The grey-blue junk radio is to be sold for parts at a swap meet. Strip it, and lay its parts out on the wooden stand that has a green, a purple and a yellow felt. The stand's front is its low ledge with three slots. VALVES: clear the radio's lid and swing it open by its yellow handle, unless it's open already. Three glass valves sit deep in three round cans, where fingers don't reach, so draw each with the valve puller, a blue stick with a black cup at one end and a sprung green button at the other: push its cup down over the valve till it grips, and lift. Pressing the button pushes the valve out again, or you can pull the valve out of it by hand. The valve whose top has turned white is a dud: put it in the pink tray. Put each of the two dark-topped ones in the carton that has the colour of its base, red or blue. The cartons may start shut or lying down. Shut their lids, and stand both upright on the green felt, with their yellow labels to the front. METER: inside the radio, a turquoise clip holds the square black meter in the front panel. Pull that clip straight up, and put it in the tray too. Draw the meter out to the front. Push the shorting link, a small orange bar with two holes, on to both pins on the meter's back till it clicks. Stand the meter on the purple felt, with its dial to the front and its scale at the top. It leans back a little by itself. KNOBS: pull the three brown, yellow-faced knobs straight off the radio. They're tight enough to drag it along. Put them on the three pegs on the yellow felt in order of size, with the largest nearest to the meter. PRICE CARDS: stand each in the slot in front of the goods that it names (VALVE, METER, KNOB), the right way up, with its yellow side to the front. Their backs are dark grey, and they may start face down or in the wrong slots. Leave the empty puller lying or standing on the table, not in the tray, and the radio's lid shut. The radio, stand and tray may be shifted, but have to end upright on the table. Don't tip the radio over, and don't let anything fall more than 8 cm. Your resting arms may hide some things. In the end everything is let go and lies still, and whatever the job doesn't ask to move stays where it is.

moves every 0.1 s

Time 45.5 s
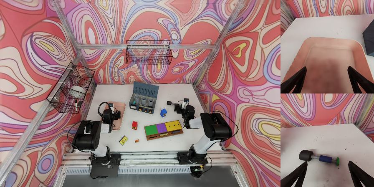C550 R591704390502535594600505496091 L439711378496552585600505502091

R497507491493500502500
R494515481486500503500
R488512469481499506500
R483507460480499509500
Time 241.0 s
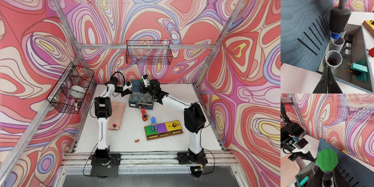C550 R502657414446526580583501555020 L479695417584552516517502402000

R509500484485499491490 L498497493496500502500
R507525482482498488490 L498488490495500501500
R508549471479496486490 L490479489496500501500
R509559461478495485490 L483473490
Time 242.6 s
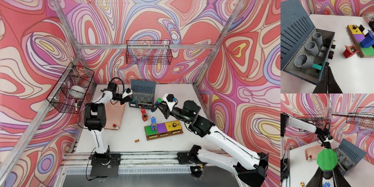C550 R524634343420514558559497581020 L483685386585551514516501401000

R504607473478493478490 L529479444508498491500
R501607484478495478490 L531478440507499489500
R499594491480497479490 L532478437506499488500
R499583492481497480490 L533477436506500486500
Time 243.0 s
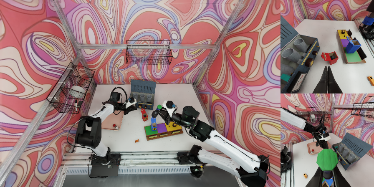C550 R525644340419520556556498583020 L493684363588545514515501401000

R499572492483497482490 L531480438504500486500
R499570492483497483490 L528482443504500486500
R500570492483497483490 L523485454503500488500
R500571492483497482490 L518489462503499491500
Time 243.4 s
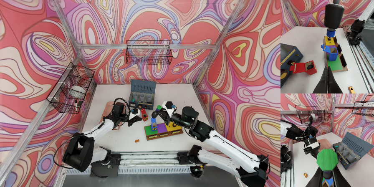C550 R525646339419522555556498583020 L503682341593535508509499400000

R500567493483498483490 L512492475503498494500
R502555493485498485490 L507495482503497496500
R504539493489499489490 L502496494504496497500
R505524494492500492490 L500496500504496498500
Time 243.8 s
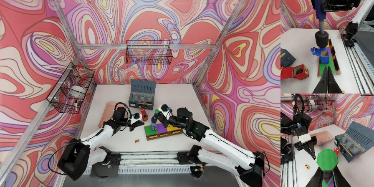C550 R524658338421534551554500584020 L506682333594533506507498400000

R505517496494500494490 L499495504504496498500
R504512497496500496490 L498495504504496498500
R503507498497500497490 L498495504504496498500
R502503499 L498496503504497498500
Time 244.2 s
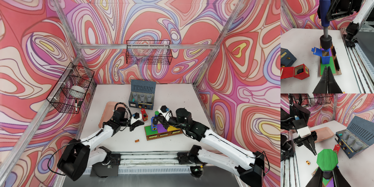C550 R525662337422540549554502584020 L506682334594532508509498400000

L499496503504497498500
R500498501 L499497502503498499500
R499496502 L500498502
R499496501
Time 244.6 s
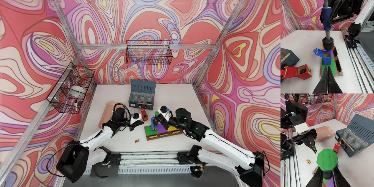C550 R525662337423541548554502584020 L505681335594531511511501401000

R499496501
R499496501
R499496501
R499496501
R499496501
R499496501
R499496501
R500496501
R500496501
R500496501
R499496501
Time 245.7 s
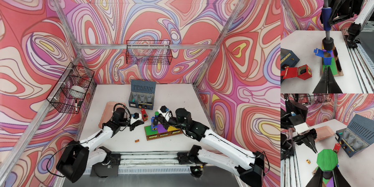C550 R525662337423541548554502584020 L506680335594531511511502401000

R499497501
R499498500
hold
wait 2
R499499502502500502490 L501495498496500503500
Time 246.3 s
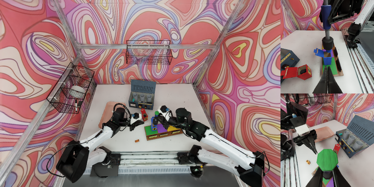C550 R525661337422540549554502584020 L506681334594531511511501401000

R499498504504500504490 L503489497493499505500
R498503504504500505490 L509466499494499506500
R499511502503500504490 L513444503497498506500
R501522500 L515433505499498505500
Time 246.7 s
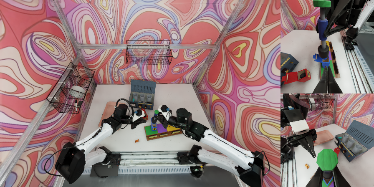C550 R524660339420534550554501584020 L510669334593535509509499400000

R502525499 L514435504499498505500
R503526499 L514447505499497504500
R503527499499500499490 L515457507499496503500
R504528498 L523478510499496502500
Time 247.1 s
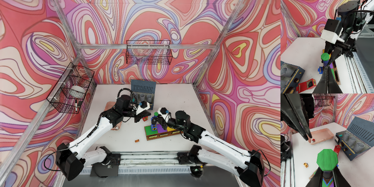C550 R524666339420534550554501584020 L516649336593535510509504400000

R504528497498500498490 L530492511500496500500
R503524497498500498490 L530507509
R503517497 L528511509501497498500
R502512498 L517515509502497497500
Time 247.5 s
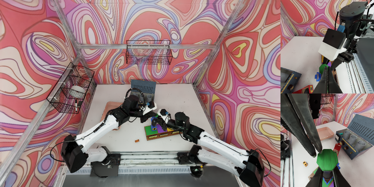C550 R524670338420534550553501584020 L525653335592538508508501400000

R502513498 L509524508501497498500
R503513498 L502531507499497501500
R502510498 L499535505496497504500
R501504499 L498535504495497506500
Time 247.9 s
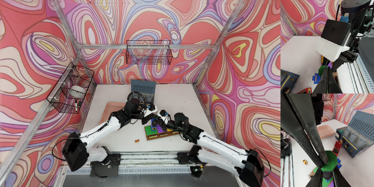C550 R525673338421537549554502584020 L526660336593537508508502400000

L497536504494497507500
L496532504494497507500
L496530504494497507500
L496522503496497505500
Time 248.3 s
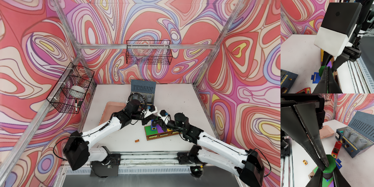C550 R525673338421536550554502584020 L527663336592538508508501400000

L496522503495497506500
L496522503495497506500
L495522503495497506500
L495522503495497506500
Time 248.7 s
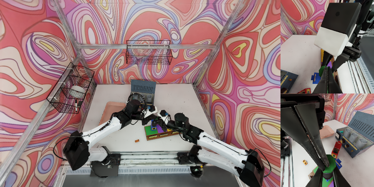C550 R525673338421536550554502584020 L527663336593537508508501400000

L496521502495497506500
L496521501495497506500
L496521501495497506500
L495510501495497506500
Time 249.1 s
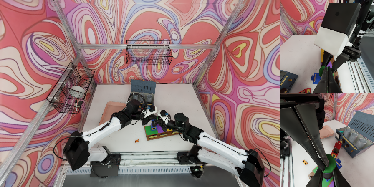C550 R525673338421536550554501584020 L527663336593537508508501400000

L495500501495497506500
L495486501496498505500
L495473501498498503500
R502494499498500499490 L486464498499500500500
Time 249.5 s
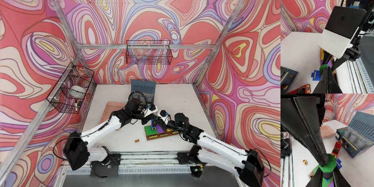C550 R525673338421536549553501585020 L526661336590542508510497401000

R503487497497500497490 L478457494500502498500
R507480501499498498490 L469453494503502496514
R511473505501496500490 L465446495507502493506
R522488514502496499490 L472460496511502490507
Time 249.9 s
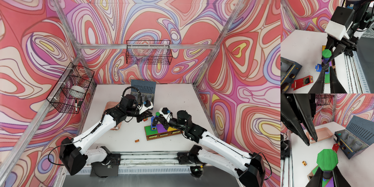C550 R528666340421534551554499584020 L517654337590543511514496401007

R530507517500495497490 L480476496514503489500
R538521530499496496490 L490506495514503489515
R540528540499496496490 L496526497514503488512
R539534549498497497490 L500536500514502487519
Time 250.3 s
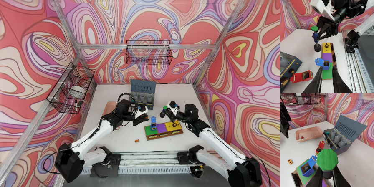C550 R544671355426535557560496580020 L511667335590541513515497401024

R535532554499497499490 L501533503516501485514
R530525559500498501490 L502525505517500484518
R527516566502500503490 L504522507516500485512
R521508567504500503490 L504517508514500486514
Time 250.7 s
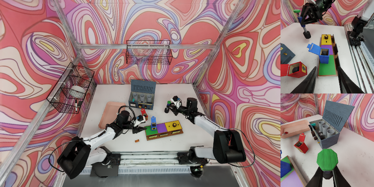C550 R557684376430540559564500576020 L509690333591539514517498401047

R518508564504500503490 L504513509513500487509
R512508553503499503490 L505505509513500487509
R509510544502498504490 L505499509512500488505
R505513529501498503490 L509493510512500489506
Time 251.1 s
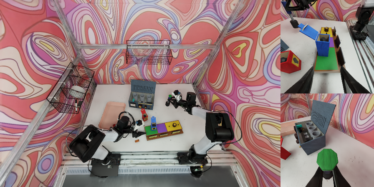C550 R562688394431536563567498575020 L508704332591538515518496402058

R502515520500497503490 L513491511511500490500
R499519510499497503490 L517490510509501492500
R498521506498497502490 L518491509507500493500
R498524502496498502490 L515485508507501493500
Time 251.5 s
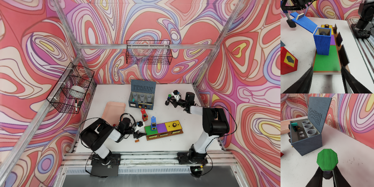C550 R563693398430535563566497575020 L510709332591538515519495402060

R498526498494498502490 L512480510508500493500
R498522496494498502490 L510476512509500492500
R498518494494498502490 L510476511508500493500
R498515493494498502490 L510477510508501493500
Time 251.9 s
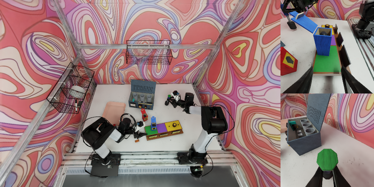C550 R563695399430534563566496575020 L511709333591537517519496402060

R498515493493498502490 L509478509507501493500
R498516493493498502490 L508479508507501494500
R498516493492498502490 L506485505505501496500
R499515493493498502490 L503490501503501497500
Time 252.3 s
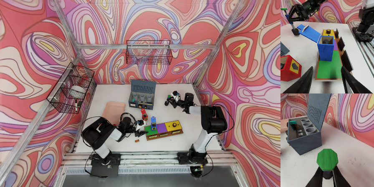C550 R563696399430534562566497575020 L513706335593533518519500402060

R499511494494499502490 L502494500
R499508495496499501490 L501496499
R499504497497500501490 L500498498
R499502499 L500499498
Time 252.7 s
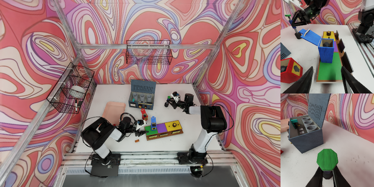C550 R563699398429536560565501576020 L513704335593531519519502402060

R500501499
L500502498
L499502498
L499503499
L499502499
L499502499
L499503499
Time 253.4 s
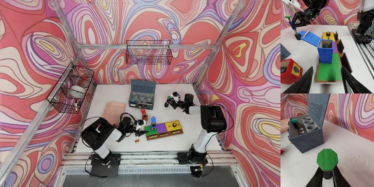C550 R563699397429536560565502576020 L513703335594530518519502402060

L499503499
L499502499
L499502500
L499502500
L499502499
L499502499
L499502500
R500500500500500500523 L499502500
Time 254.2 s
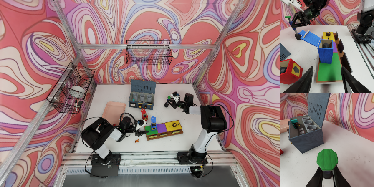C550 R563699397429536560565502576020 L513703335594530518519502402060

R500500500500500500523 L499502499
R500500501500500500517 L499502499
L499502500
hold
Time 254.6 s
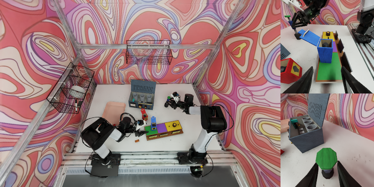C550 R563699397429536560565502576041 L513704335594531518519501402060

R500499502
R506496493500499500500
R513494484499498500500
R520491477
R522485472500498498500
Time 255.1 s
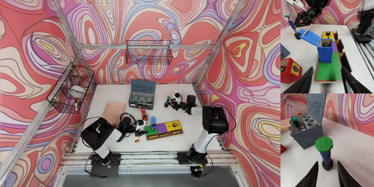C550 R568700393429538559566506575041 L513704335593531518519501402060

R508483470502494497500
R495486467501490497500
R476493457498484496487 L503501501500504500500
R463497448496480496488 L506502501500508500500
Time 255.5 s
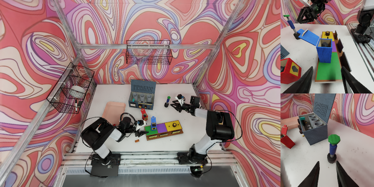C550 R568696385426540554560503580033 L513704334594531516517500401060

R451495438496476495482 L511503506500509500500
R446493433497473495488 L513503511502508501500
R448491436498474496486 L519504511503504500500
R452492440497476496491 L524506509503502500500
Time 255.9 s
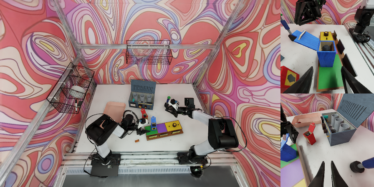C550 R551693368417544533538502592012 L518706337594532509510499401060

R457496449498480497492 L526508506
R460499456499482497500 L526504506503500499500
R465506472501488498495 L522499509504498498500
R468510485503492499500 L520497511504497498500
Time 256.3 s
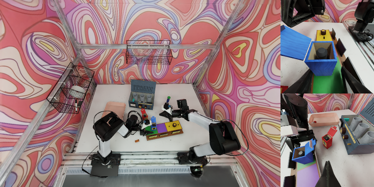C550 R537692355413546516519502598000 L524710336594533506507499400060

R478513494502497499500 L514496510503497498500
R486515499500500498500 L509495509503497498500
R494512502500502498500 L505495509503497498500
R498508502 L505495508503497498500
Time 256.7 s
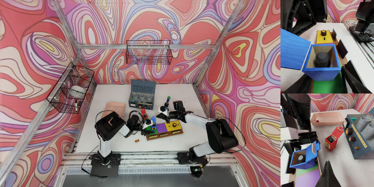C550 R533696354412546514517502599000 L526710336594533506507499400060

R499504502 L505495508503497498500
R500504501 L505495508503497498500
R500504500 L504495506503498498500
R500504500 L503496504
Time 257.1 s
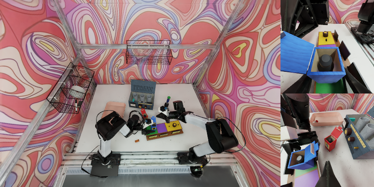C550 R533696354412546515518502598000 L527709338594532509509501400060

R500504500 L501498502
R500503500
R500502499
hold
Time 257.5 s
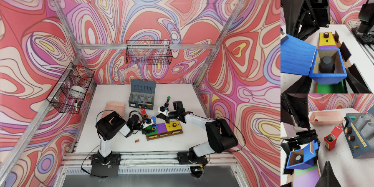C550 R533697354413547515518502598000 L527708338595531510510502400060

hold
hold
hold
L500500499499500500461
L500500499500500500461
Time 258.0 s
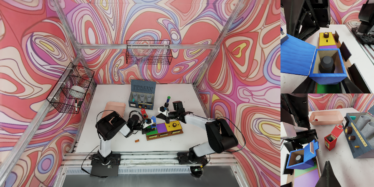C550 R533697354413547515518502598000 L527708338595531510510502400039

L500500499500500500480
L500500500500500500486
L500500500500500500486
L500500500500500500486
R493500503
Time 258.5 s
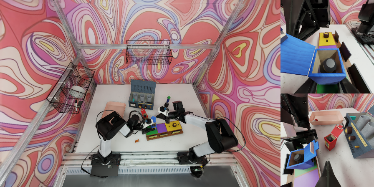C550 R532697354413547515518502598000 L527709338595531510510501400036

R486501505502501501500
R480506504
R480510504501501500500
R485509502
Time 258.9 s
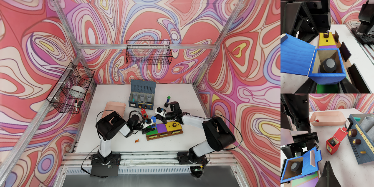C550 R526699353413547514516501599000 L527709338595531510510501400036

R489505501500501499500
R495495496499501499500
R500488492497501498500
R502480489
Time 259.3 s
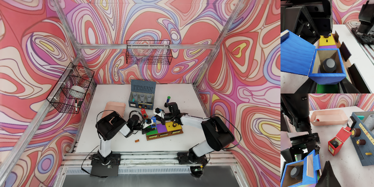C550 R525699351414548513517503599000 L527709338595531510510501400036

R502473487
R501471486501501500500
R501473486502501501500
R501479483
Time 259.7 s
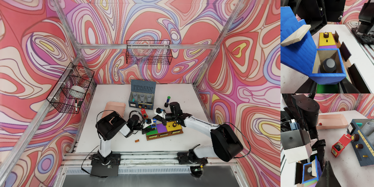C550 R525690347413547514517501599000 L527709338595531510510501400036

R503486479
R504497475499501499500
R504502475500501499500
R504511479
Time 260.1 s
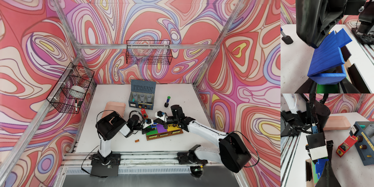C550 R525689339413547514516500599000 L527709338595531510510501400036

R503515484
R503517491499502499500
R503514495499502499500
R502508499
